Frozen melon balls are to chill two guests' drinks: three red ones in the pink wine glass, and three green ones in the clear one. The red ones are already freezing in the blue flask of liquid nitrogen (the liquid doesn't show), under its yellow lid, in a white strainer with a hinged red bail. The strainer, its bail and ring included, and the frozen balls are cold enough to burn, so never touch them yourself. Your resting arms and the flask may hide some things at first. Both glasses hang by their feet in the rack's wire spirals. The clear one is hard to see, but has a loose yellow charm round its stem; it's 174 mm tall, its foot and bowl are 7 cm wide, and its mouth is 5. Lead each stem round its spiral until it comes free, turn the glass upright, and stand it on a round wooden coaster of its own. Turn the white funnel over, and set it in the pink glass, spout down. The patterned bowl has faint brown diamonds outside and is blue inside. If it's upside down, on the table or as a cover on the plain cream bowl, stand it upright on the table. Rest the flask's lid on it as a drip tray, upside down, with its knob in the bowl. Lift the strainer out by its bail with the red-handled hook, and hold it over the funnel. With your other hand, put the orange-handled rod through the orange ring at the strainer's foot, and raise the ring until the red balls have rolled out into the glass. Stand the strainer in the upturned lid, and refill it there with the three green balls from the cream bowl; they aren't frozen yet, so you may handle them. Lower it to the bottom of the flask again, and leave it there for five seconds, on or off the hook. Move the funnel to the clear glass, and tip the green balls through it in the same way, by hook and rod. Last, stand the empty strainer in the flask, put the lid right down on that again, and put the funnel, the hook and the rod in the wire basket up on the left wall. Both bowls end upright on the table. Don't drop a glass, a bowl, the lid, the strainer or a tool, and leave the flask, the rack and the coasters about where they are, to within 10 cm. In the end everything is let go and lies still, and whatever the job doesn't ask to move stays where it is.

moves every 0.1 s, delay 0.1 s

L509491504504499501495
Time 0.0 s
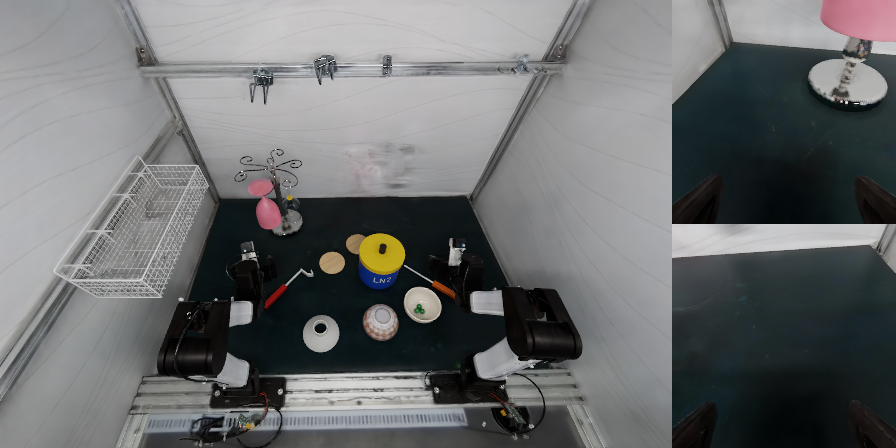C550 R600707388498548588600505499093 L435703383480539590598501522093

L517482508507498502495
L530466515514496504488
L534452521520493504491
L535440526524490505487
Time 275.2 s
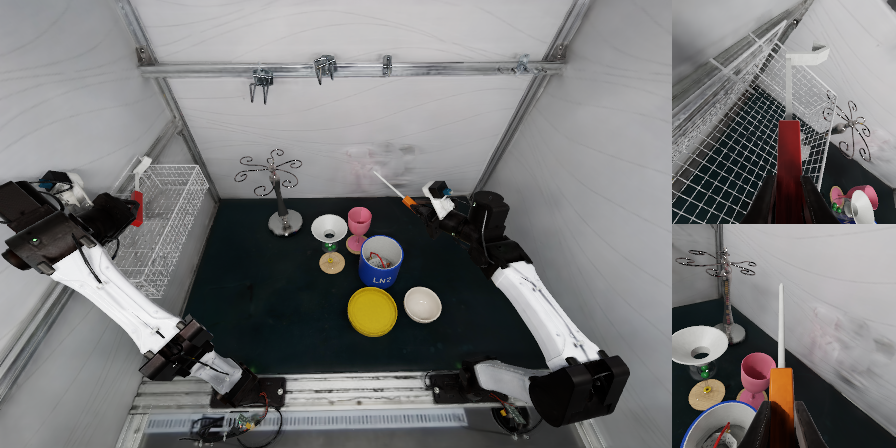C550 R557634384438523575571477566018 L392611359495547588577446534018

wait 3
R489499502505495497490 L501504501
R477498505509491495490 L502510501498500501490
R459497507516483491490 L503519502497500501490
R445493507523477489490 L502523502496500503490
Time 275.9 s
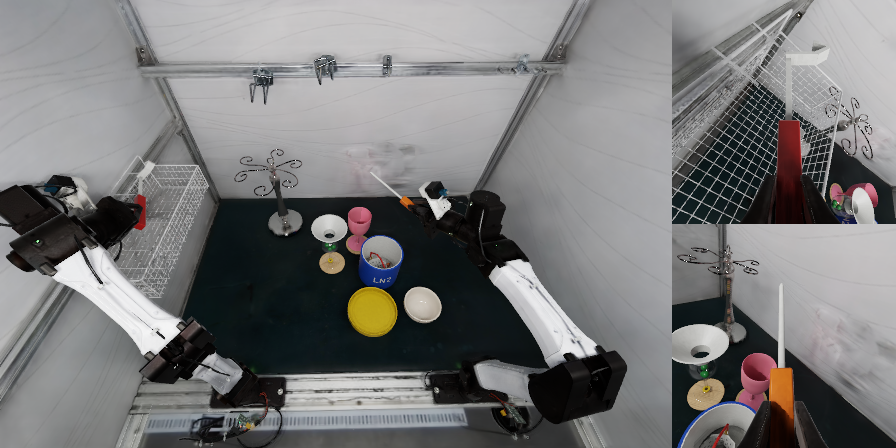C550 R554636385436523573568474568018 L393614359496549587576445535018

R437488504529473489490 L502522502496500504490
R435480500534471490490 L501516503497500505490
R434474495538471492490 L499505503499500505490
R435473491540471494490 L498500502500499505490
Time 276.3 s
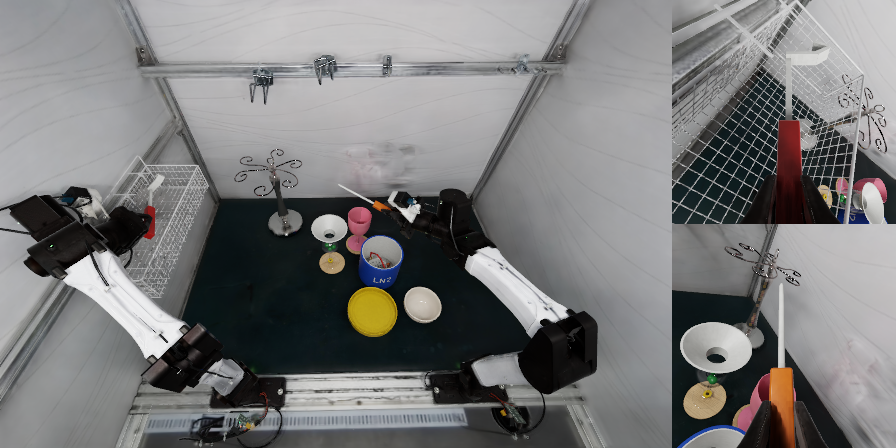C550 R533641387420520557542451577018 L394623359496554584575446538018

R435477485541471495490 L498496502501499504490
R436481482541472496490 L500496502501500503490
R437484477542472498490 L501497502
R438486474542473500490 L501497501
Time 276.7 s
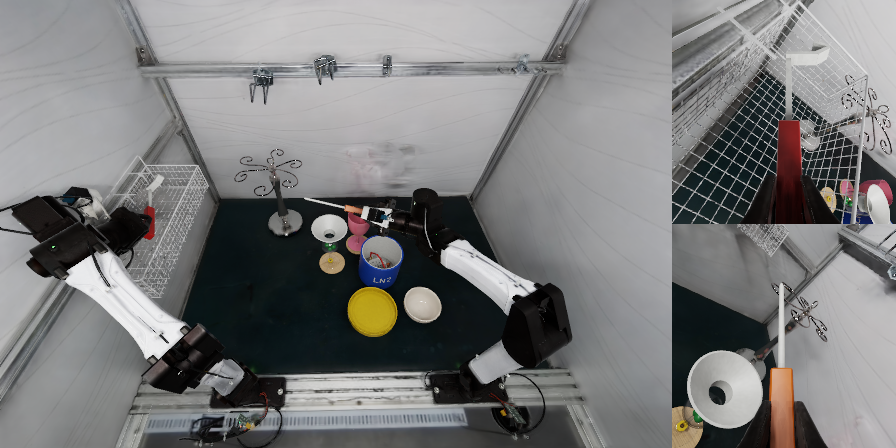C550 R513642383408511537518427566018 L393622359495553584576447538018

R447487474538476502490 L501502501
R456487475534480503490 L501507501
R474483483525487503490 L500516500
R487480489518492504490 L499520501
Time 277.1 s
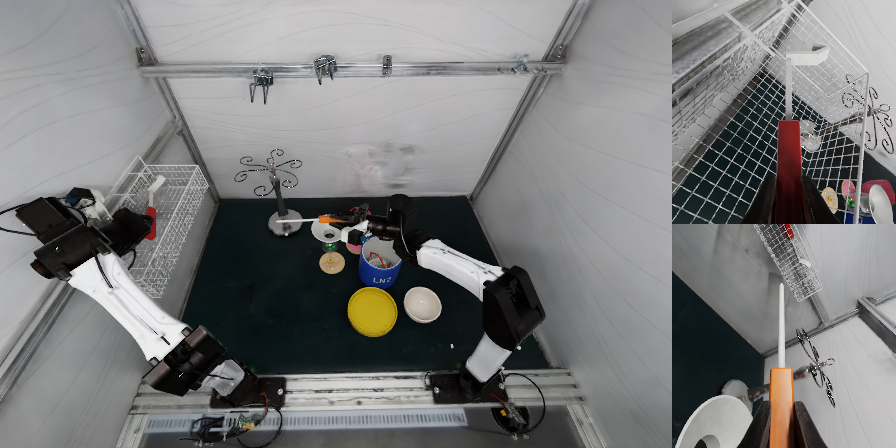C550 R498644377402504518505411546018 L394625359495554584577448537018

R495480494512496503490 L498518502
R497483496508497503490 L497514502
R497486497506497502490 L496505502502500503490
R497486497505497502490 L497501502
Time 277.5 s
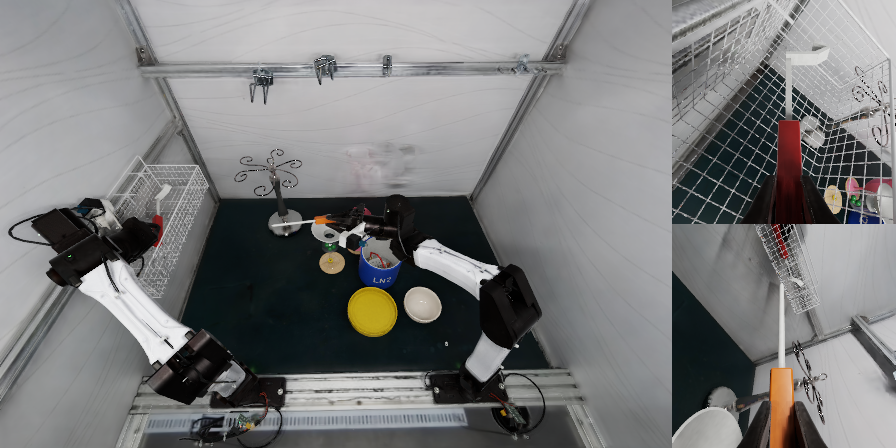C550 R497642376401501516505408540018 L394631359495554584576448538018

R497489498504498502490 L498497501501500502514
R498495498 L498498501501500501513
R498501499 L499499500500500501511
R498503500
